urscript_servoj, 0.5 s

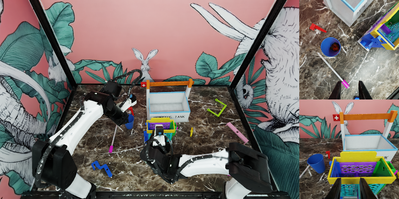R joints 73 96 48 14 67 35, 258 3 176, 98 3 -22, 3 -100 -3, 29. L joints -19 88 81 -62 11 24, 314 160 200, 25 -30 -92, -71 -71 4, 26. Camera -136 48 887, 64 -1 -76, 0 -100 1
servoj([1.2699, 1.6769, 0.8387, 0.2376, 1.1734, 0.6065]) # right
rq_move(176) # right
servoj([-0.3256, 1.5365, 1.4065, -1.0843, 0.1917, 0.4104]) # left
rq_move(185) # left

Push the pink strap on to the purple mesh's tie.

servoj([1.2249, 1.4661, 1.0348, -0.2053, 1.0602, 0.6341]) # right
rq_move(175) # right
rq_move(183) # left
